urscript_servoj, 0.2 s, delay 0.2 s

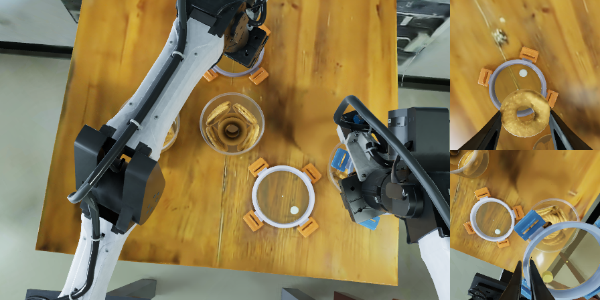R joints 3 77 63 -65 -4 -21, 260 -202 143, 20 9 -98, 41 -91 0, 8. L joints -23 146 141 -64 2 3, 525 -3 81, 32 -17 -93, -46 -89 0, 58. Camera 155 2 782, 23 1 -97, 7 -100 1
servoj([0.0585, 1.3509, 1.1025, -1.1291, -0.0714, -0.3590]) # right
rq_move(232) # right
servoj([-0.4082, 2.5485, 2.4558, -1.1153, 0.0333, 0.0570]) # left
rq_move(94) # left

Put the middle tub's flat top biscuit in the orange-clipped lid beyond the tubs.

rq_move(255) # right
servoj([-0.3922, 2.6274, 2.4763, -1.0798, 0.0078, 0.0000]) # left
rq_move(105) # left
